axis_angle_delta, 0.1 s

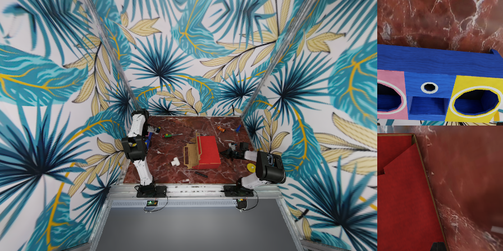R 275 -236 39, 39 72 -58, -27 -51 -82, 0. L 376 403 157, -4 21 -98, -99 -11 2, 92. Camera -105 62 890, 63 -2 -78, -1 -100 2

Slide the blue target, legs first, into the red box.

right position: 0.0 0.0 0.0; rotation: 0.24 0.97 0.00 0.1
left position: 1.3 2.1 2.1; rotation: 0.36 -0.67 -0.66 5.4; gripper: 9.1
